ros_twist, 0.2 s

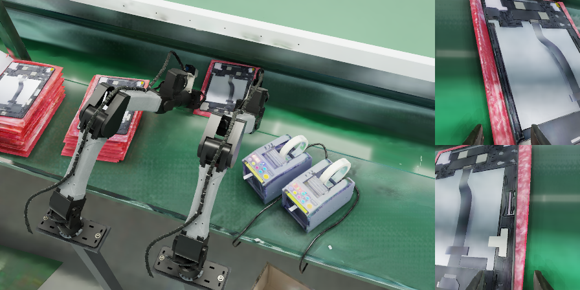R 609 -160 18, 73 31 -62, 18 -95 -26, 43. L 598 15 23, 74 -27 -61, -14 -96 26, 43. Camera -379 -421 1203, 55 21 -81, 33 -94 -1

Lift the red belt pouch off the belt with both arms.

right_twist: {linear: {x: 0.000, y: 0.000, z: 0.000}, angular: {x: 0.00, y: 0.00, z: 0.00}}
right_gripper: {position: 0.044}
left_twist: {linear: {x: 0.000, y: 0.000, z: 0.000}, angular: {x: 0.00, y: 0.00, z: 0.00}}
left_gripper: {position: 0.044}
